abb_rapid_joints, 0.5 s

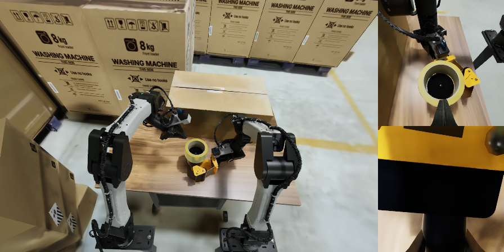R joints 1 115 78 -58 -13 -109, 340 -188 31, -9 23 -97, 95 32 -1, 36. L joints -11 113 99 -76 55 83, 343 25 199, -15 -81 -57, -99 12 10, 0. Camera -82 6 806, 62 0 -78, 3 -100 2
T_ROB_R: MoveAbsJ [0.7,114.7,77.7,-58.1,-13.4,-108.8], vmax, fine, tool0;
T_ROB_R: g_MoveTo 36.0;
T_ROB_L: MoveAbsJ [-10.7,113.1,98.8,-75.8,55.4,83.3], vmax, fine, tool0;
T_ROB_L: g_MoveTo 0.0;

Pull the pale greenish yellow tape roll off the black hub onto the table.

T_ROB_R: MoveAbsJ [1.0,115.1,78.1,-58.5,-14.2,-109.0], vmax, fine, tool0;
T_ROB_R: g_MoveTo 0.0;
T_ROB_L: MoveAbsJ [-11.8,108.4,93.2,-67.5,51.1,69.2], vmax, fine, tool0;
T_ROB_L: g_MoveTo 15.0;
